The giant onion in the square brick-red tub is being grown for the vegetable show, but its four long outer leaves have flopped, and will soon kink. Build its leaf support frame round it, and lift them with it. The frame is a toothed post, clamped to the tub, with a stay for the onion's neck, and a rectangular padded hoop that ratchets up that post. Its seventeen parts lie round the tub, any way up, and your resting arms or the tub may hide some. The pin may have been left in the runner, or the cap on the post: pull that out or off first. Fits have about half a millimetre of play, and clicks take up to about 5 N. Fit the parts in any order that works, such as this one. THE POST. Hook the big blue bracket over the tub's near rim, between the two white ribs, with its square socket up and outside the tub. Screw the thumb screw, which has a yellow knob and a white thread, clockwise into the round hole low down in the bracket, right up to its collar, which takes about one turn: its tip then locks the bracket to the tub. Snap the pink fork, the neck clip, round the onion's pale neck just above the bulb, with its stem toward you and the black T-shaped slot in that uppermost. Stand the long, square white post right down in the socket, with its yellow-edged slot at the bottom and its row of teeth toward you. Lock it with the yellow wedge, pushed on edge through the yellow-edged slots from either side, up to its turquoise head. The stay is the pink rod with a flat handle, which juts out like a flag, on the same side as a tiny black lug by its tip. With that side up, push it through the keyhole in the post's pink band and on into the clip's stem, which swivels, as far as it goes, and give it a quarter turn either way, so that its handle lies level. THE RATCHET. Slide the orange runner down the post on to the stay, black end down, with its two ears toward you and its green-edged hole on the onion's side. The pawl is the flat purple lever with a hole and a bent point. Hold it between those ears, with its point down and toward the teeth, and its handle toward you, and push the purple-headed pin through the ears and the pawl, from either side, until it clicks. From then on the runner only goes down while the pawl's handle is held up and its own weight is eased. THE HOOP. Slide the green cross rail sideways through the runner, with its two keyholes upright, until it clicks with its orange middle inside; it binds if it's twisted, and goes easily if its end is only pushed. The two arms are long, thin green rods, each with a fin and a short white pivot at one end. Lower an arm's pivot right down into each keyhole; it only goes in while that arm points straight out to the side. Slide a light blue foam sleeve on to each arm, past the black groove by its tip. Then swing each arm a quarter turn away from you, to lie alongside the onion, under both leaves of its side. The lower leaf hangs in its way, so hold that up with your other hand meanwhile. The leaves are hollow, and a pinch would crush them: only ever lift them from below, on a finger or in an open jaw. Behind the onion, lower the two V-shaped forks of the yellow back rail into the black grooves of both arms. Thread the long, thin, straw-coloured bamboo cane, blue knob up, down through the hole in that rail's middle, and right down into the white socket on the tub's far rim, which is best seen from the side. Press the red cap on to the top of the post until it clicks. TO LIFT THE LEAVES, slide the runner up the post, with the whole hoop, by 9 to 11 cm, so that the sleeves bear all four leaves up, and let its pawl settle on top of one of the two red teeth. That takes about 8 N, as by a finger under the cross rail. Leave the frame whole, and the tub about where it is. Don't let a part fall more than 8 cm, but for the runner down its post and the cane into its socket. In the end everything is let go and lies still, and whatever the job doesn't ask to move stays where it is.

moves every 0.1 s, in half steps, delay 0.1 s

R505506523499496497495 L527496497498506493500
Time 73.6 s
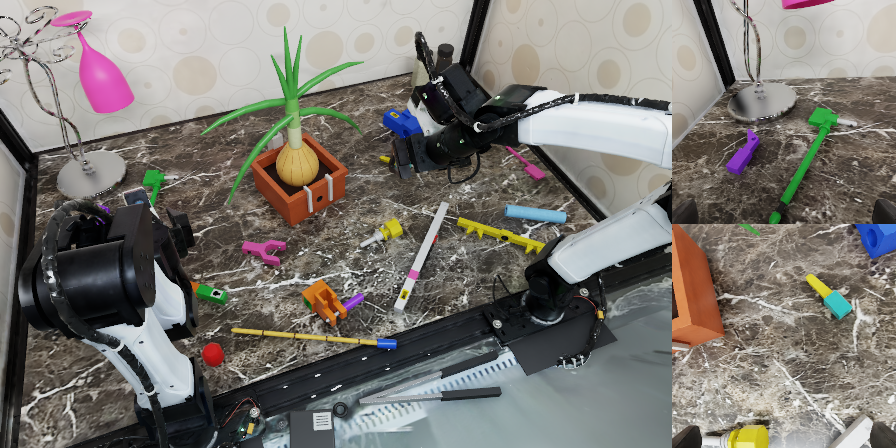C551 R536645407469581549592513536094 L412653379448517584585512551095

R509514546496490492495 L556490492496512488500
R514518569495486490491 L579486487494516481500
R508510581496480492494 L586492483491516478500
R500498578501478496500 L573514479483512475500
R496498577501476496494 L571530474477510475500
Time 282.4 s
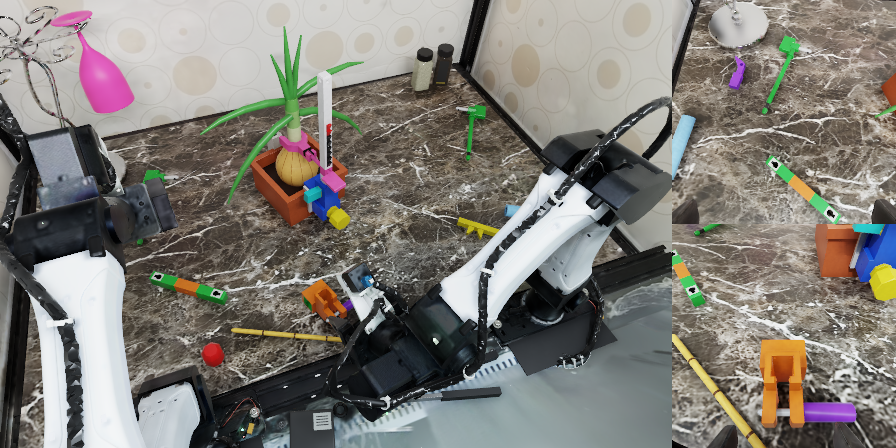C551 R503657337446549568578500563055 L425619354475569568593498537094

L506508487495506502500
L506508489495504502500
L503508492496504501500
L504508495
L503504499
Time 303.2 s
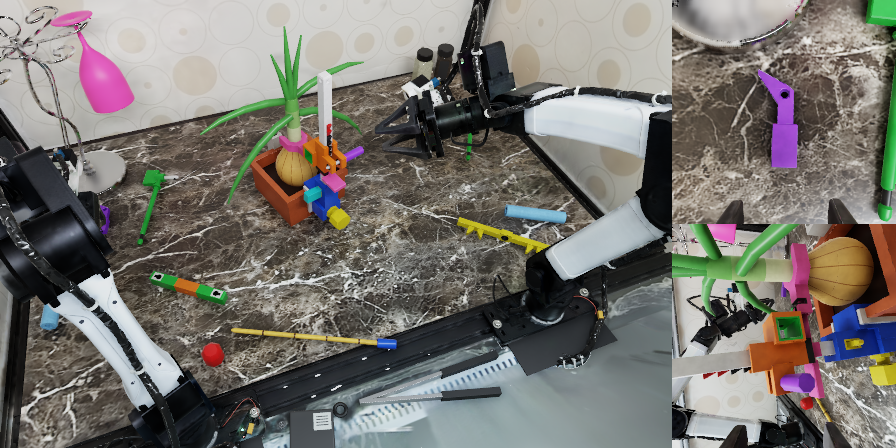C551 R520627403405532500532595505044 L382664388493587549599500515047

R507520492460484524500
R506518494462484523500
R508518494463486521500
R503512491471488515500
R495508490480490510500
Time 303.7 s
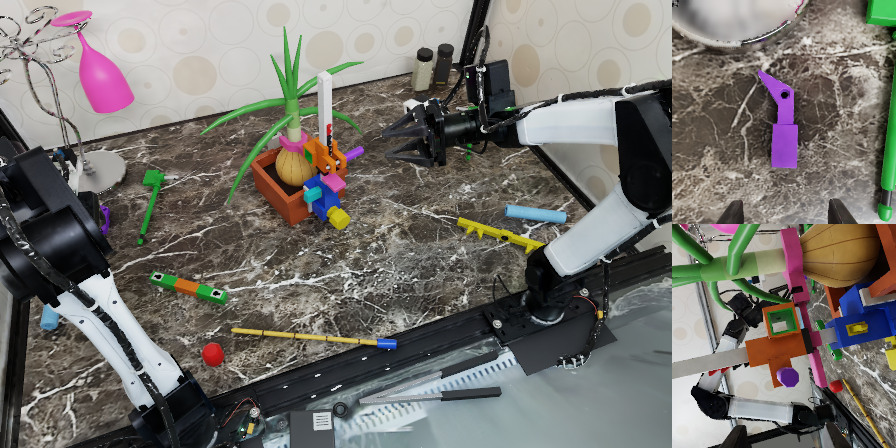C551 R522630403402518492519597487044 L382664388493587549599500515047

R487504489485490507500
R482510490485492505500
R481518489484492503500
R477520488485492501500
R481518489487492500500
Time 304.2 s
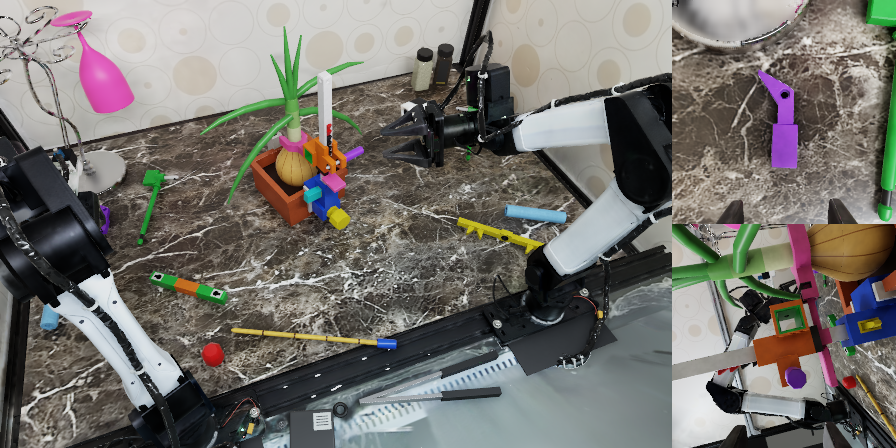C551 R520629403401513490515598484044 L382664388493587549599500515047

R488518492490494499500
R492518493488496498500
R494520492488496498500
R494522492489496496500
R494522492489494496500
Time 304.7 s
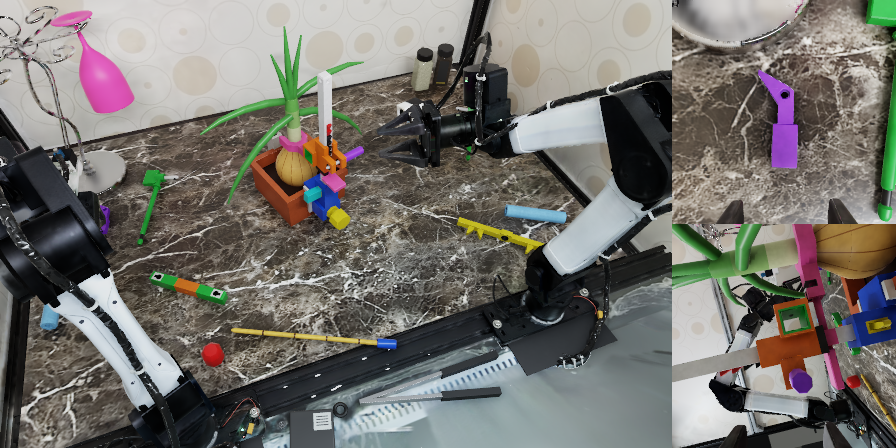C551 R519629403401513489514598483044 L382664388493587549599500515047

R494518494491496497500
R498512495492496497500
R499504496
R499502496
hold
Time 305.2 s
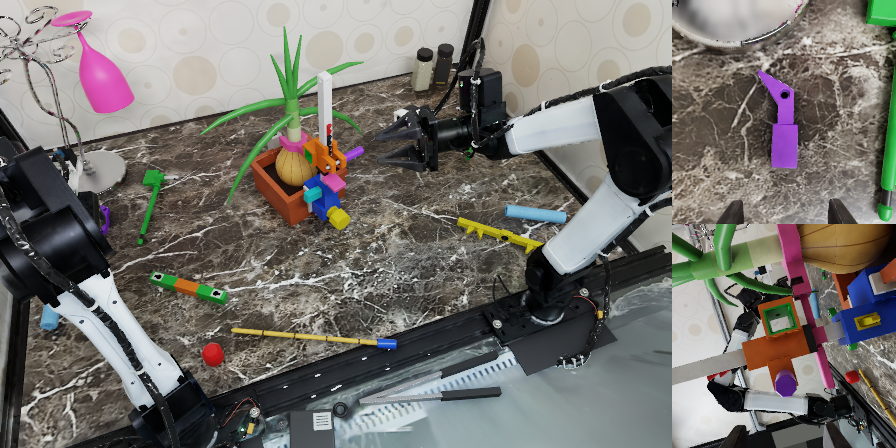C551 R518631402402513487516597480044 L382664388493587549599500515047

hold
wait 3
L500516513
L498532523502502501500
L498532523
L497534522
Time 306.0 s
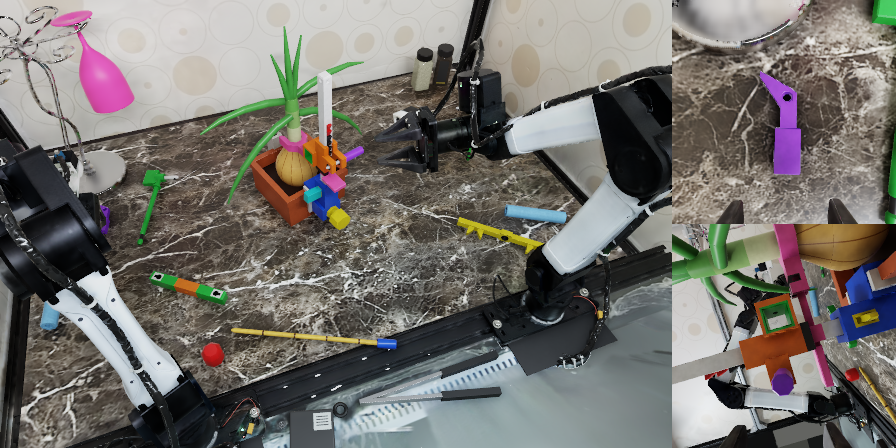C551 R518632402402513486516596479044 L381668389493587549599500515047

L498528525
L500526525503502503500
L502526524
L501520522
L499516521
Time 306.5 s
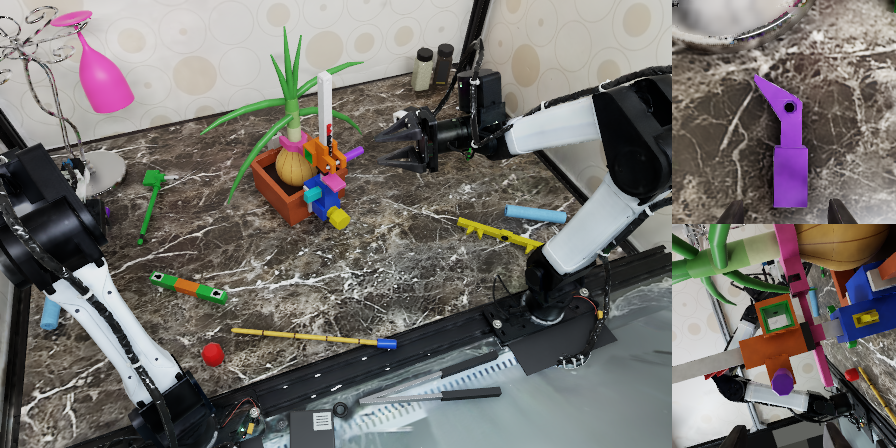C551 R518632402402513486516597480044 L380674391493587549599500514047

L500512517
L500512517
L501512515
L501516515
L502512513
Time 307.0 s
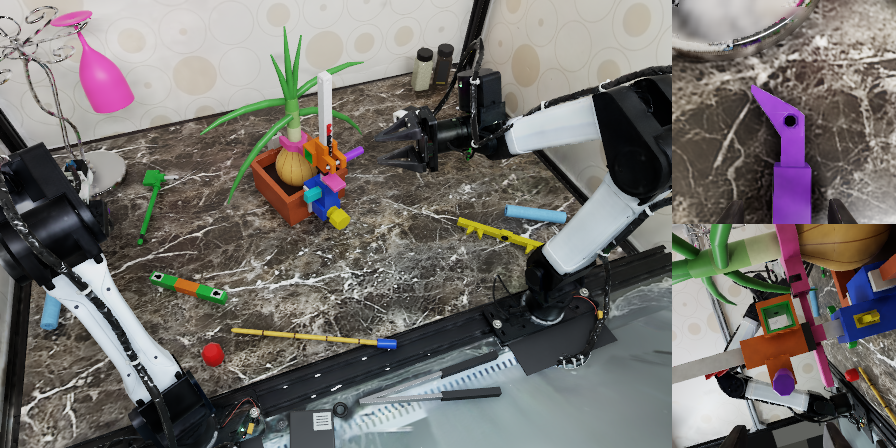C551 R518631402402513486516597480044 L380676393493586550599500514047

L502508511
L501502509
L502500507499500502482
L502502505500500500482
L502502505500500500490
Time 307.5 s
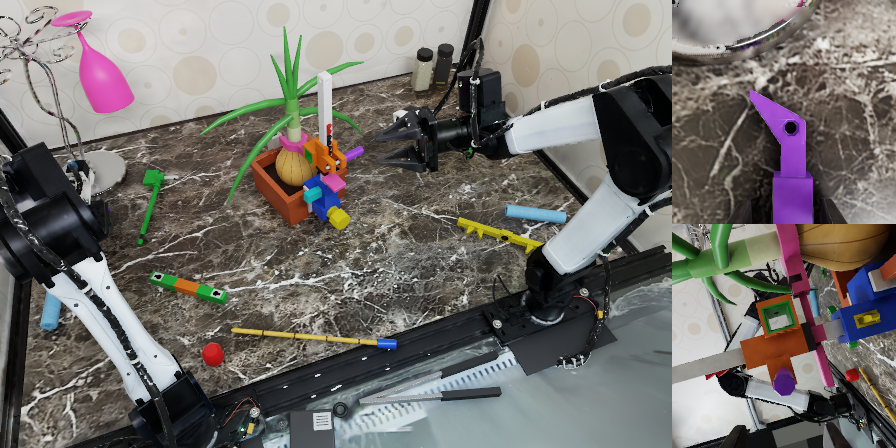C551 R518631402402513486516597480044 L379677394493586550599500514030

L503504503
L503504503
hold
L500500500499500502471
L498500499499500502471
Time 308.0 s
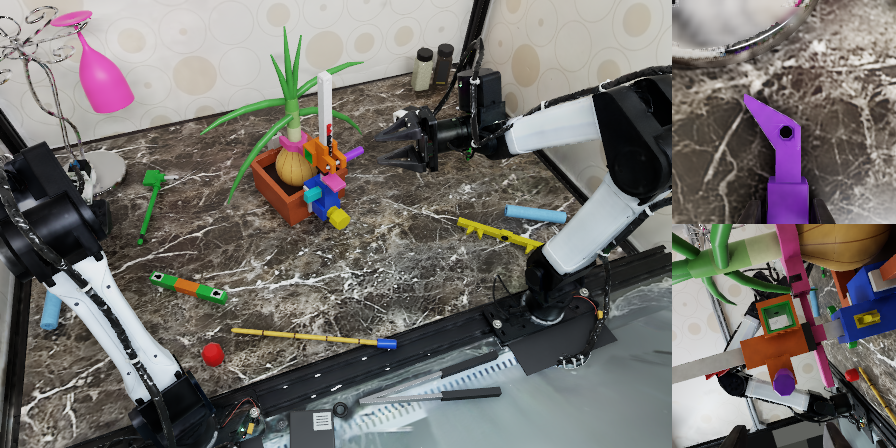C551 R518631402402513486516597480044 L380677395493586550599500514019

L498500499500500500482
L500500500500500500482
L500500500500500500482
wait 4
R478500497 L501474498
R458502494503500503500 L503450499
R449504495 L526434492501496490490
R453504503 L552424484504492482490
